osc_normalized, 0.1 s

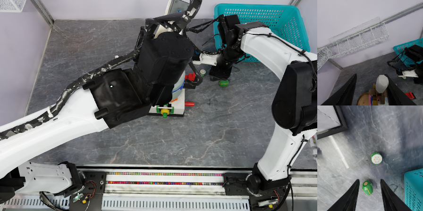R 405 -200 54, 9 13 -99, 95 -32 5, 45. L 330 6 358, 98 -4 -20, -11 -93 -34, 60. Camera 5 -2 693, 38 3 -92, 1 -100 -3

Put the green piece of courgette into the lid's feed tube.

[-0.001, -0.018, 0.001, -0.025, 0.005, 0.033, 0.05, 0.000, 0.000, 0.000, 0.000, 0.000, 0.000, -0.27]
